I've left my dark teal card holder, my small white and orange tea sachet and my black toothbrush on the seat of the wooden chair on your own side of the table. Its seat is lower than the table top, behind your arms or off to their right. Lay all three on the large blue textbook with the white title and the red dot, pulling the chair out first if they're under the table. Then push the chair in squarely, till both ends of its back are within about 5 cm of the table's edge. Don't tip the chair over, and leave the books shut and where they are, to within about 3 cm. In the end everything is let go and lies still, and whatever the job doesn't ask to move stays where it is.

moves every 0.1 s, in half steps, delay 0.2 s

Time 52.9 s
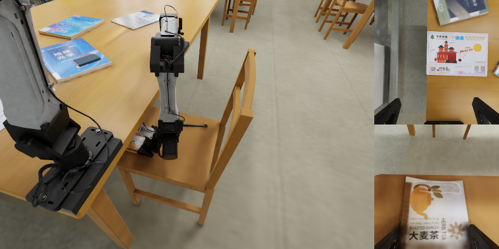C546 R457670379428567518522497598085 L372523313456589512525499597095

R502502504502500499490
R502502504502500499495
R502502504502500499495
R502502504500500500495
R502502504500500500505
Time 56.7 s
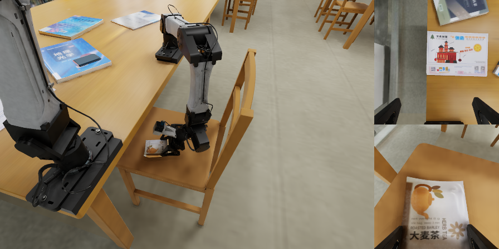C546 R479664373426567492487497599081 L372523313456589512525499597095

R577458435504444462500
R568444444507436461500
R562438454510432462500
R564410466508432467500
R568382471505436470500
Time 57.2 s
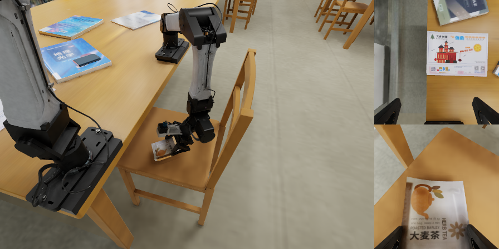C546 R488658370442580481461493592081 L372523313456589512525499597095

R570354470499448476500
R572340471496458482500
R560334486493472490500
R544336507497482495500
R514338529498494501500
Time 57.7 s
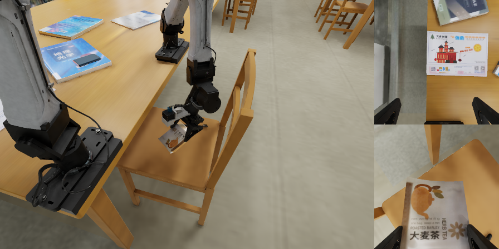C546 R498632366464587467433500574081 L372523313456589512525499597095

R494338537500504504500
R468340547497514508500
R448342553496524511500
R420356560495534512500
R400366563496542513500
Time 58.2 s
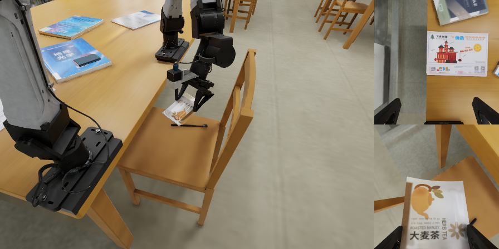C546 R501598370467586461430505571081 L372523313456589512525499597095

R376390569496550515500
R361406571499554516500
R354428575499556516500
R350440575501554515500
R346454577501554515500
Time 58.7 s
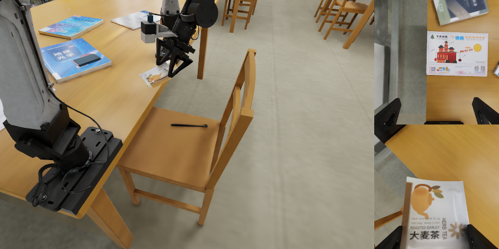C546 R482576382453583470451503587081 L372523313456589512525499597095

R346466581504552516500
R346476586504550518500
R348480585504548518500
R346484586504550518500
R344484582503550519500
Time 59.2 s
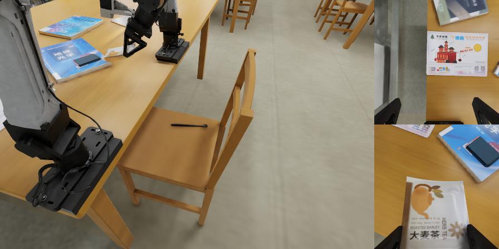C546 R452569398441580493488500599081 L372523313456589512525499597095

R343488580501548520500
R343494580504548521500
R344504582505548520500
R343508583506550521500
R336504579502550526500
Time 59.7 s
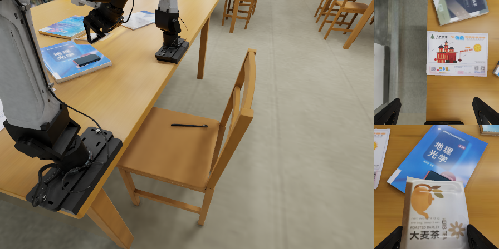C546 R423570419439576521527495596081 L372523313456589512525499597095

R331502578499552530500
R335518573499548530500
R340534569499546530500
R379556549501534524500
R412568535503524519500
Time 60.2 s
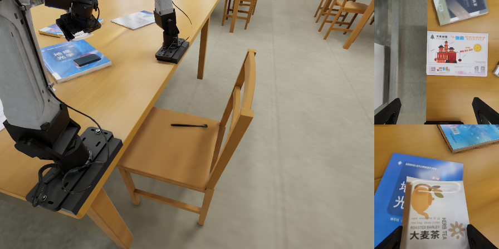C546 R397577437447572546560493580081 L372523313456589512525499597095

R450560516503512514500
R468548507502508513500
R475522504500506513500
R481508507502506513500
R487506506500506509500
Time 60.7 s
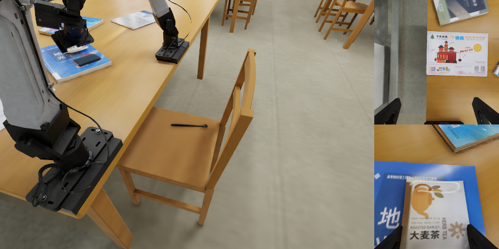C546 R386591443451570553568493573081 L372523313456589512525499597095

R488506508502506508500
R490506507502506508500
R490506507501506506500
R493504508501506506500
R496502506
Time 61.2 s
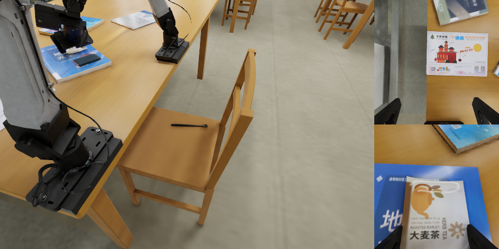C546 R385592442450568553569494573081 L372523313456589512525499597095

R497502504
hold
hold
hold
hold
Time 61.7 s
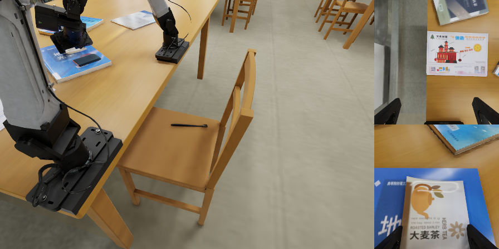C546 R384592443449567554570496571081 L372523313456589512525499597095

R505502502501498497514
R509504504504498494513
R511488504504498494509
R508470503504498494500
R507454501503496492500
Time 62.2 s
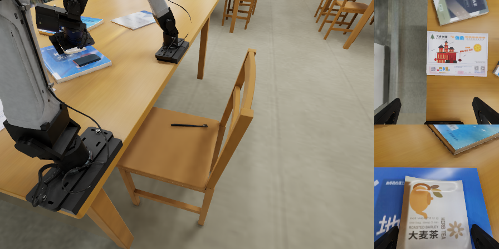C546 R385593444449567555570495571094 L372523313456589512525499597095

R504436496502492490500
R513422485500480487500
R517412471498468483500
R540422455498450474495
R561438443500436464495
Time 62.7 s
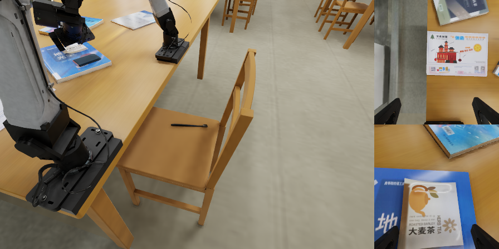C546 R387587444452568555568489572094 L372523313456589512525499597094

R587460432503424456494
R607478429507416452494
R616486429509414451494
R619486425510412453494
R621488424510412457494
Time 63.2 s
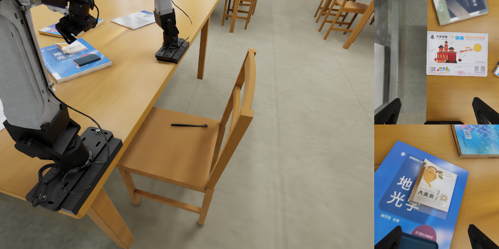C546 R399577437449576539535477591085 L372523313456589512525499597095

R625492424511412459494
R629496427512412461494
R630498429513412464494
R632500432513412467494
R634500433513412469494
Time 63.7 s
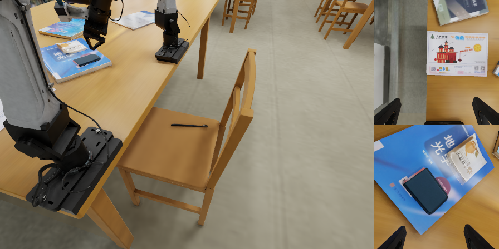C546 R419575423451585520480467592075 L372523313456589512525499597095

R634502438513412471494
R635504439513410473494
R635508444514410475494
R635508444513410478494
R634510446514410479494
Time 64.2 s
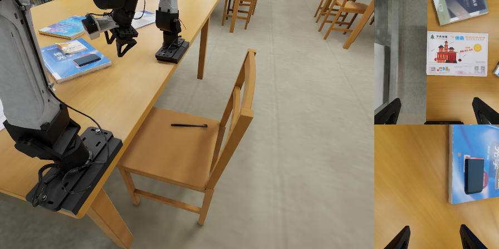C546 R441576409457590504430465562064 L372523313456589512525499597095

R636512450513410482500
R636518455514410484500
R636524459517408485500
R632532461518408487500
R631532462513406487500
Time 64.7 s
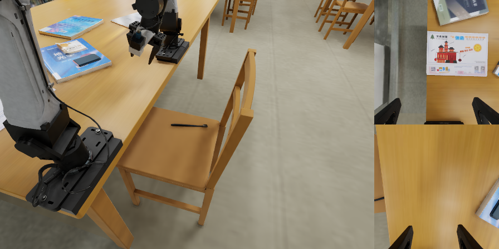C546 R465578397465593490406466510058 L372523313456589512525499597095

R626538462512406487500
R624542463509404487500
R617562466510404488500
R611576471511402490500
R598604478514404493500
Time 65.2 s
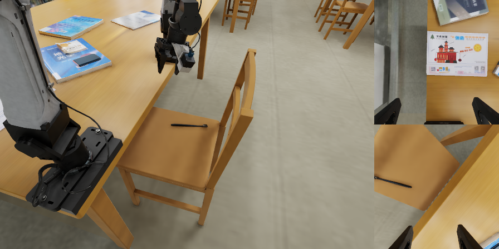C546 R487586389475596484416471454058 L372523313456589512525499597095

R591624481516404492500
R577644493515410490500
R570652501513412487500
R558648518510420479500
R555642529507424474500
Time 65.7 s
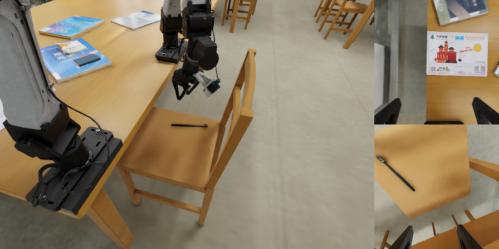C546 R499612388481598488453480414058 L372523313456589512525499597095

R546628547505432470500
R543618555504438471500
R536604554504450471500
R529594550504460473500
R526578534504472478500
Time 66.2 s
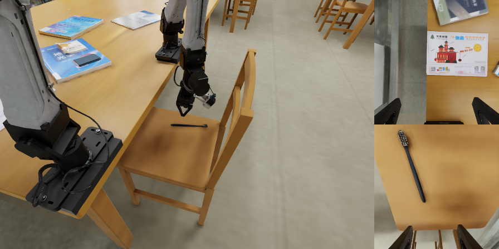C546 R501641401490599496487495401058 L372523313456589512525499597095

R526564525505478479500
R529536508503484483500
R530516498501488484500
R529502495501492484500
R524500504504492487500
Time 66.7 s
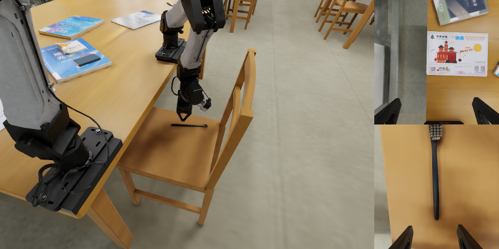C546 R500656409494600499499499400058 L372523313456589512525499597095

R522500509507492487500
R521500512507492487500
R517500512506494490500
R513498512505496493500
R506498508
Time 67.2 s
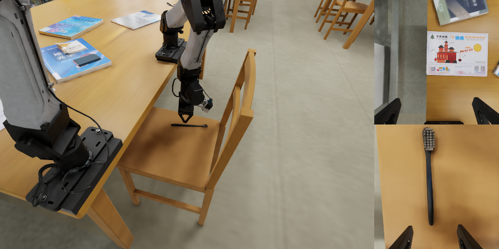C546 R503656407499600497502497400058 L372523313456589512525499597095

R501498506
R498498505
hold
hold
hold
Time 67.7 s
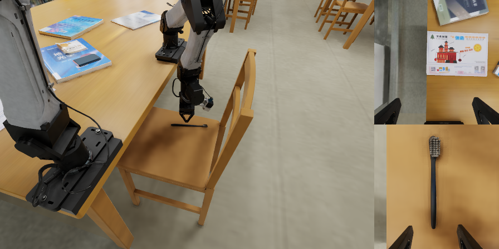C546 R504656408501600499503499400058 L372523313456589512525499597095

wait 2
R500500496
R504522496
R508544494496502500500
R508560498
R504564504
R504552498
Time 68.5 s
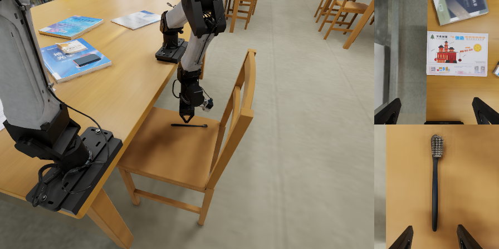C546 R504659409501600500504500400058 L372523313456589512525499597095

R501546493496504500500
R501536493
R501530493
R499520498
R499514498
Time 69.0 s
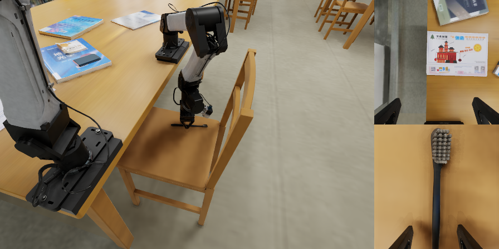C546 R505668409501600500504500400058 L372523313456589512525499597095

R497510499
R497508499
R497508499
R498508501
R498508501
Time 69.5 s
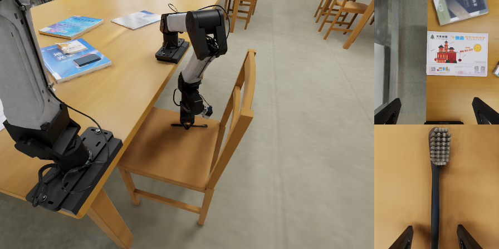C546 R505669409502600499504499400058 L372523313456589512525499597095

R498506501
hold
hold
R499500498501500502494
R500500500503500501494
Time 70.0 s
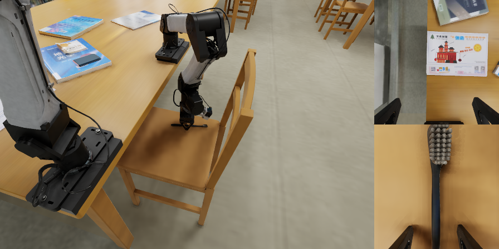C546 R505670409501600499502499400058 L372523313456589512525499597095

R498500501503500501487
R498498505503500501487
R496498506503500501487
R498498505503500501487
R497498504503500501487
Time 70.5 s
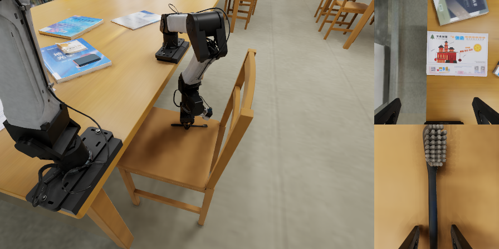C546 R505670408501600498502498400040 L372523313456589512525499597095

R499498503500500500487
R500498500500500500487
R501498497499500498487
R503498496499500498490
R503498496499500498492
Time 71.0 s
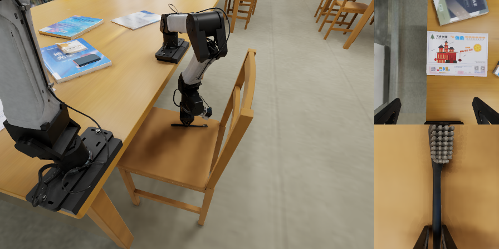C546 R504670409500600500502500400016 L372523313456589512525499597095

R503498496499498498493
R503498496499500498494
R503498496499498498495
R504498496499500498504
R504500496
R504500496
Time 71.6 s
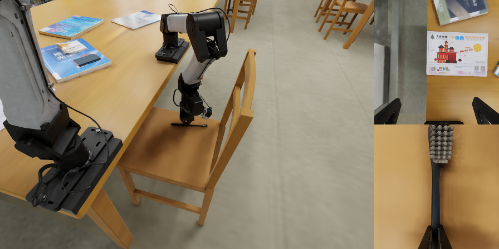C546 R504670410500600500502500400010 L372523313456589512525499597095

R504500496
R503500496
R503500496
R503498496
R503500496
R503500496
R502500495
R502500495
R503500496
R503500496
R503500496
R503500496
R501500497
R501500497
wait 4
R494468514507504505500
R484438530518510509500
R483400524521524512500
R483380520524536513500
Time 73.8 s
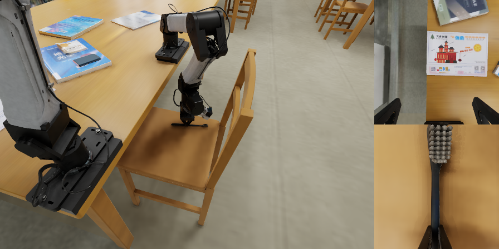C546 R505668409501600500502500400010 L372523313456589512525499597095

R486376503522550513500
R487376491525562514500
R485378487526576516500
R487378482528584515500
R485374487527592513500
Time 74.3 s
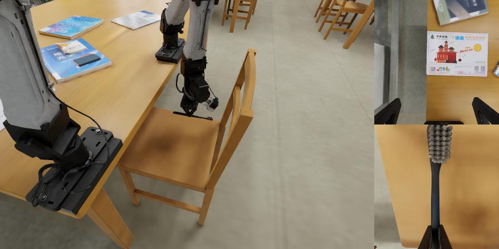C546 R507644400501600501479501402010 L372523313456589512525499597095

R481372494526596512500
R471374510525600510500
R468378516525600510500
R457386521524600508500
R453392521522598509500
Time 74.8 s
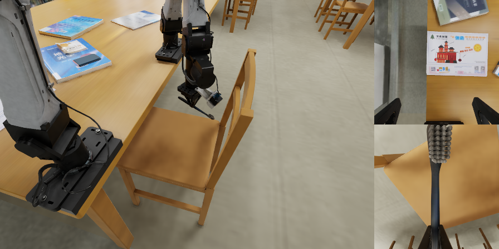C546 R507618388502600503431504427010 L372523313456589512525499597095

R441400521521598510500
R432406521518596509500
R419414521516596510500
R408422521515594508500
R392430525513592509500
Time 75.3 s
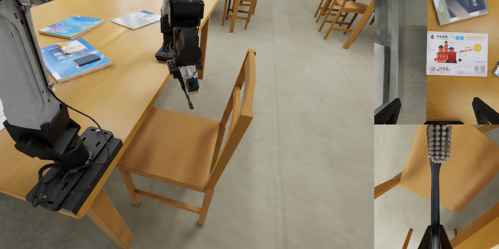C546 R498597387504600506402506479010 L372523313456589512525499597095

R381436526513590509500
R368442535511590508500
R360446537511590508500
R352452545511590508500
R351456547511590508500
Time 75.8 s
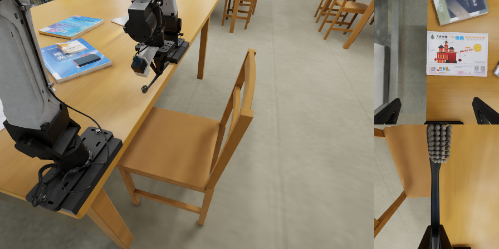C546 R476584390506600505408504538010 L372523313456589512525499597095

R348462549511590508500
R347468552511590508500
R345478553513590507500
R344490555515592504500
R345498557516592501500
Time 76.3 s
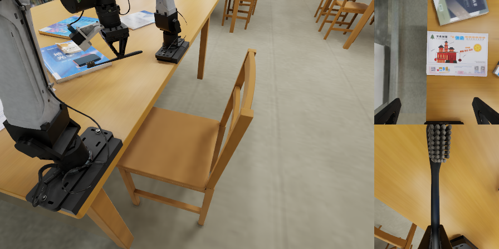C546 R445575396505600499447503585010 L372523313456589512525499597095

R346500559514594502500
R351506561513594500500
R357510562513594498500
R360522559513594498500
R360530556512596496500
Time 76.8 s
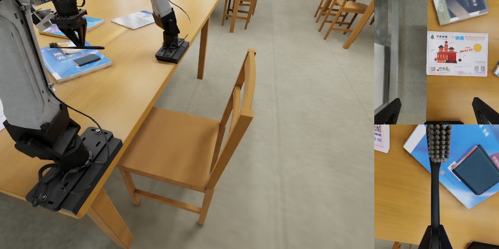C546 R413572404502600497506503600010 L372523313456589512525499597095

R360550550509590500500
R358564546506584504500
R400590541508562498500
R436606537509546496500
R480602528512526492500
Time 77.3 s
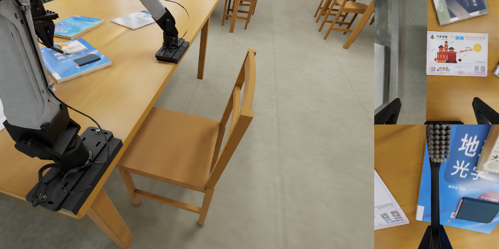C546 R384577411498600495557505582010 L372523313456589512525499597095

R499588521512516492500
R505564520512510492500
R503548519511506495500
R500538518511504495500
R503534519511504495500
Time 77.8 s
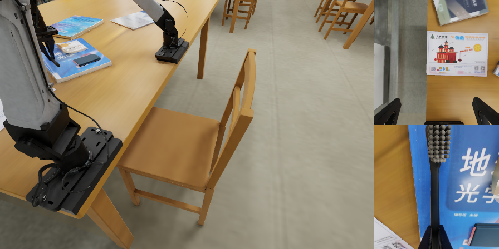C546 R380589413500600496568503573010 L372523313456589512525499597095

R505534520513504494500
R505534520513504494500
R504530518511502495500
R504520513507502496500
R503508510
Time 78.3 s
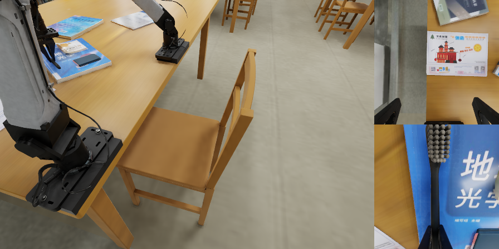C546 R379592413501600498569501573010 L372523313456589512525499597095

R501502506
R502502504
R502502504
R502500504
R502500504
R502500504
R502500504
R502502504
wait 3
R507500505503500496526
R513500507504500494526
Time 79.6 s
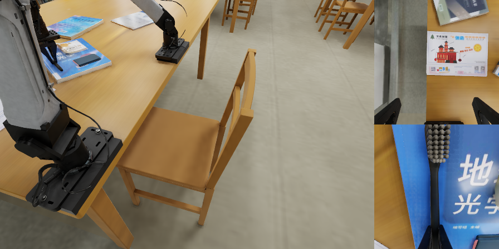C546 R380593414501600500569499572010 L372523313456589512525499597095

R513482504502500495517
R508466498
R504448494497496499500
R496430488496494502500
R497412472487486509500
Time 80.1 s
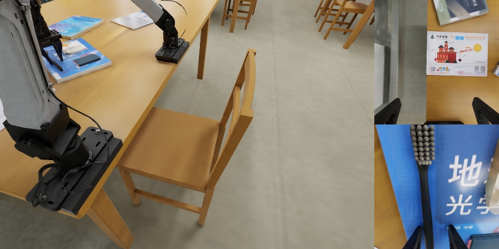C546 R381593416505600503570495572035 L372523313456589512525499597095

R508408462481476512500
R556416456475462508531
R591412446470452506531
R629418436462442505517
R641426421457434508500
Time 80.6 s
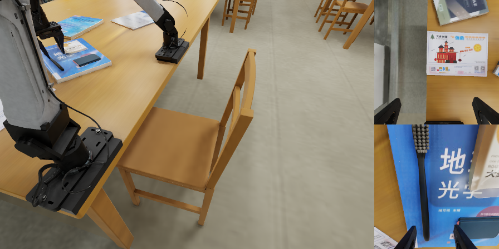C546 R386586417507600500565495576057 L372523313456589512525499597095

R653444417454432507500
R654452414452432506500
R650462416452434506500
R653466417449434505500
R655470421449436505500
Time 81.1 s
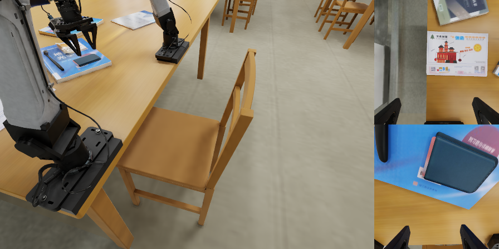C546 R419580411515598488535506593066 L372523313456589512525499597095

R657472421446438504500
R657474420444438504500
R657476420443438502500
R658478419439436499500
R661480420436436498500
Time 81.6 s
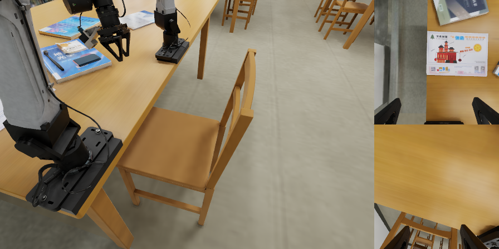C546 R452581403525594476500525597066 L372523313456589512525499597095

R664484421433434495500
R666484421429434493500
R666490429429436488500
R667494437430436486500
R653498444433442482500
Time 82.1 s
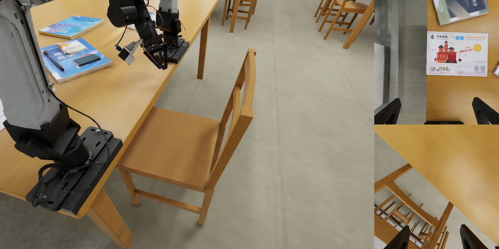C546 R485587398541586469462547580066 L372523313456589512525499597095

R640496446437446480500
R624496445440454478500
R619494447442456478500
R614490450444460477500
R614486450445462476500
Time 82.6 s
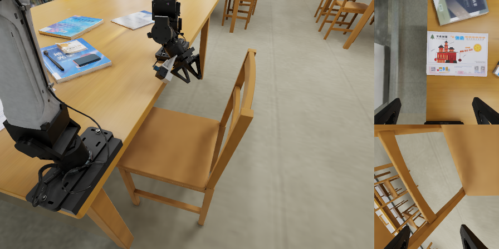C546 R511598397558576470443564552066 L372523313456589512525499597095

R613486453449464474500
R615488458454466474500
R612492464461470475500
R609496468466472477500
R599496466470478479500
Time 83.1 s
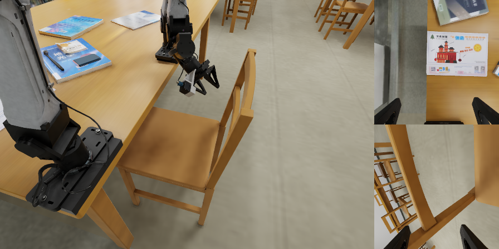C546 R528608397568568474439573532066 L372523313456589512525499597095

R593496463473480482500
R572478460474486484500
R553466462476490483500
R536460469477492485500
R532464475480492487500
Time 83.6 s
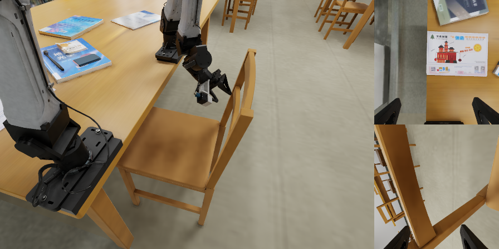C546 R540616398573565479439576523066 L372523313456589512525499597095

R530468479483492488500
R529470481485492487500
R525472483486492489500
R520478490491492491500
R513486498495494494500
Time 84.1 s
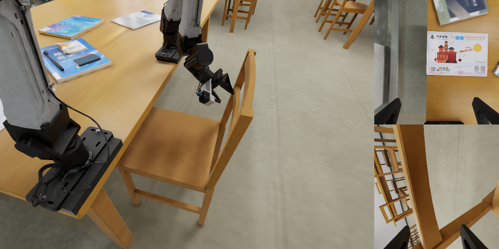C546 R542614395575562476441579519066 L372523313456589512525499597095

R507492501
R504496503
hold
hold
hold
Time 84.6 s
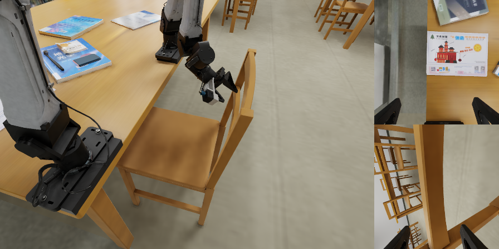C546 R544611394578558476444581515066 L372523313456589512525499597095

hold
R513512487499500503500
R531522473500500504500
R547534468
R548544471503502505500
R537548484507504505500
R531546487507504505500
